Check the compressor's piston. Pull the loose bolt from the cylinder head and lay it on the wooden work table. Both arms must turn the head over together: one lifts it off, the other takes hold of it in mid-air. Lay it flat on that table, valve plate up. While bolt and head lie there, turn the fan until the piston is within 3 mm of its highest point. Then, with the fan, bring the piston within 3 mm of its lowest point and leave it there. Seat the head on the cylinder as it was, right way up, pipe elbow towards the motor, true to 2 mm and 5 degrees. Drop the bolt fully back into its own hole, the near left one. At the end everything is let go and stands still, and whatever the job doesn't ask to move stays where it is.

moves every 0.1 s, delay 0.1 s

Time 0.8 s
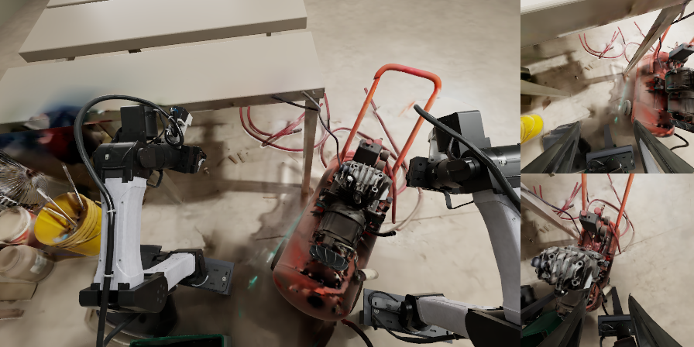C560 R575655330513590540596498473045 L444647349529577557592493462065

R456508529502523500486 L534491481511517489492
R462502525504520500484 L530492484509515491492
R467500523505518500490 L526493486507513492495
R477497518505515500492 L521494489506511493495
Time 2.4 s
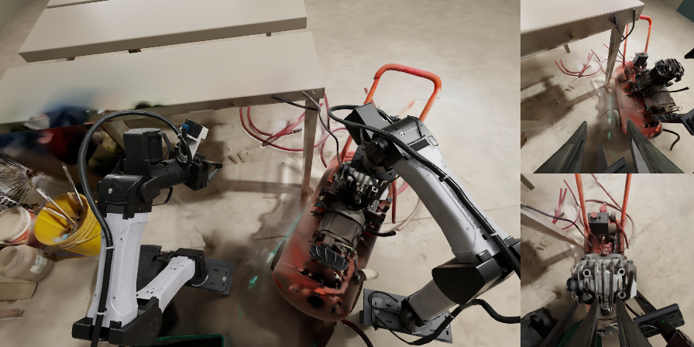C560 R556659342524590536586497450019 L457644342552563558580487442051

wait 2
R493504500 L507499497503503498500
R487508501500499501500 L515498493506506496500
R478514501500498501500 L531500482510513491492
R472520501 L543501475512518487492
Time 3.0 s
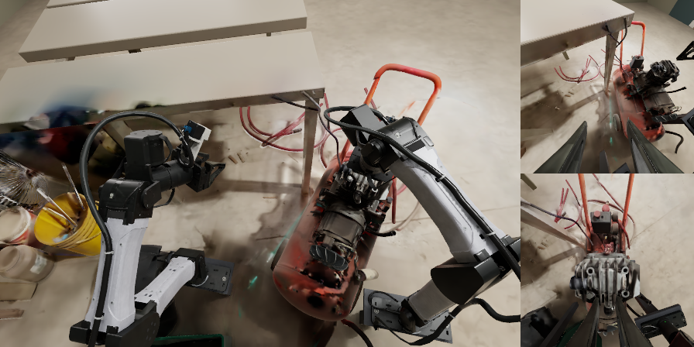C560 R552660343523590538587499451019 L462642341559554560574491434047

R475525498498498499500 L551503469513521485490
R481527498497499499500 L554503466513522484494
R492523498497501498500 L547508472509519487493
R498521498 L538511479507514490500
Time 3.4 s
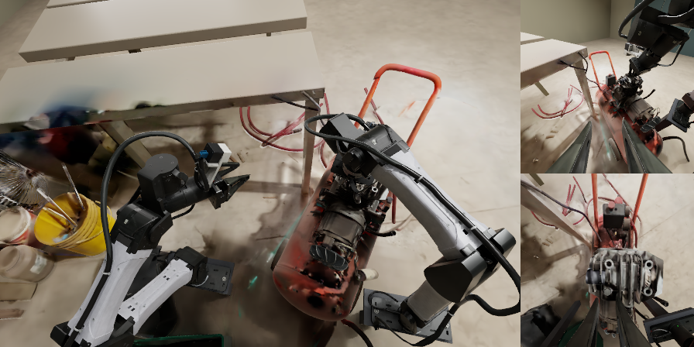C560 R544665343521590539589499454019 L482638328585526545547498412036

R502516498 L525510489504508493500
R503512497 L517510494502504496500
R502508497 L507507500
R502508497 L501506503498497500500
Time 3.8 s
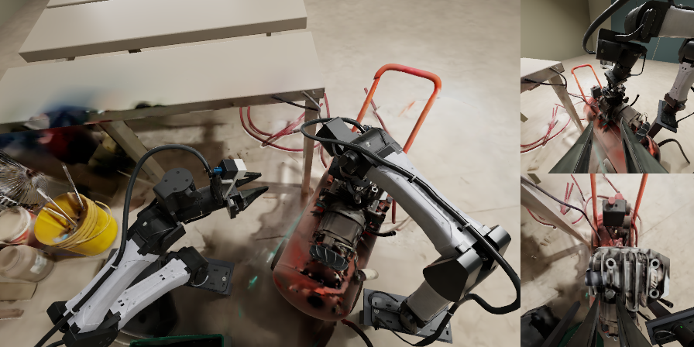C560 R544667343522590538588498453019 L491639323592517536536501407034

R502508497 L498505505498496500500
R502505498 L498505505498496500500
R501502499 L498505505498496501500
L498505505498496501500
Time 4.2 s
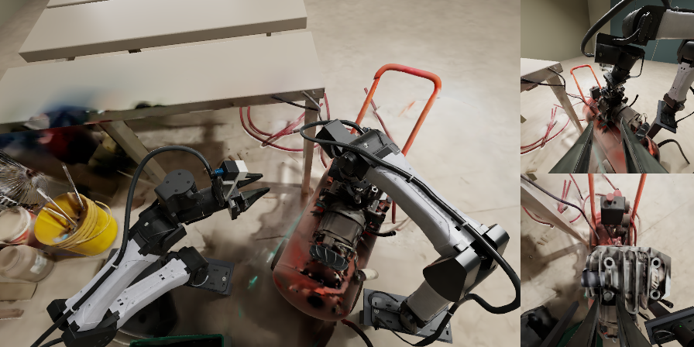C560 R544669342523590537588496453019 L491639323592517537537500407034

L498504504499497501500
L499504503
L500503501
hold
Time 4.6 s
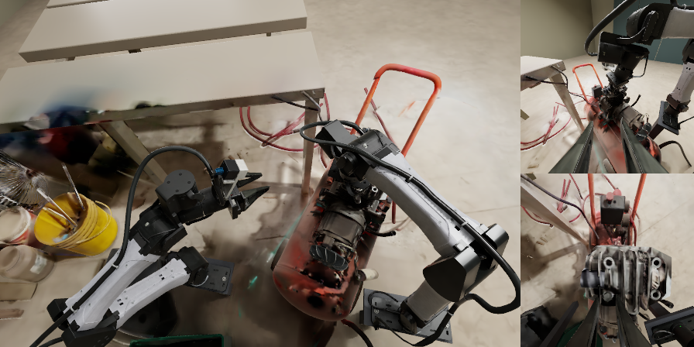C560 R544670342523590536588496453019 L490640324590517539540500408034

hold
hold
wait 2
R500501500
R500503500
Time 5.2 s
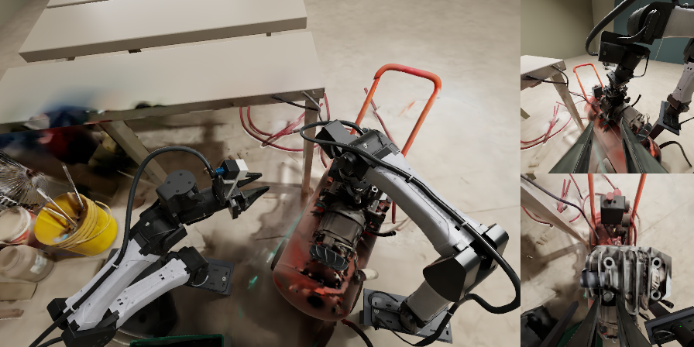C560 R544670342523590536588496453019 L490640324590517539540500408034

R501504499
R501505499
R501504499
R501503499
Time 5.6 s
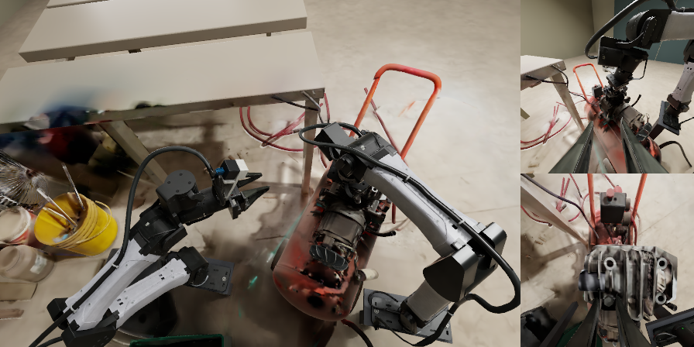C560 R544672342524590536588496453019 L490640324590517539540500408034

hold
hold
hold
hold
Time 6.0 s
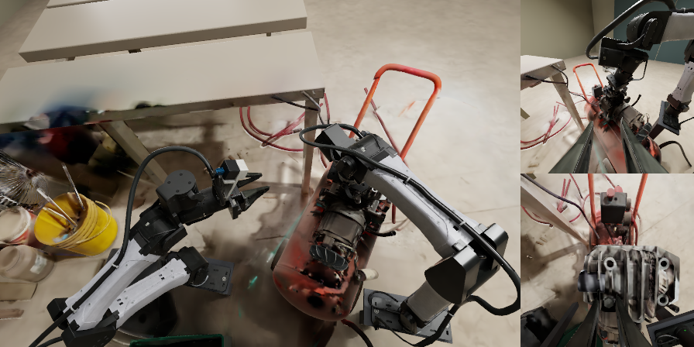C560 R544673342523590537588497453019 L490640324590518539540500408034

R501500499500500500494
R501500499500500500494
R500500499500499501491
R500500499500500500492
R501501499499500500493
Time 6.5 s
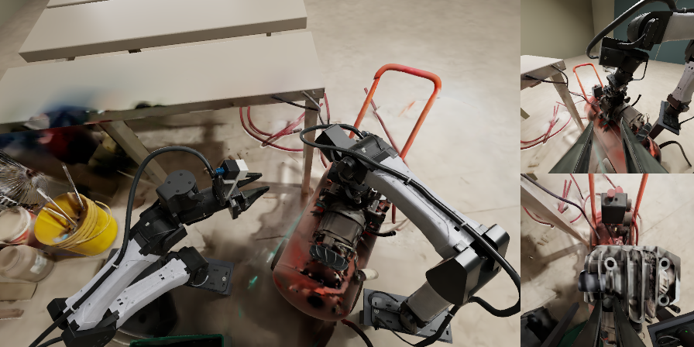C560 R544673343523590538588498453012 L490640324590518539540500408034

R501500499499500500495
R501500499499500500495
R500500500500499500504
hold
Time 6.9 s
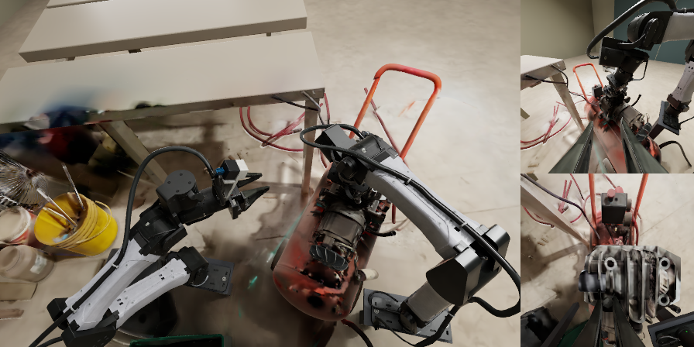C560 R544673343523590538588498453012 L490640324590518539540500408034

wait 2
R500498499
R500495499
R499491500
R499486500
R499482501
R499478502
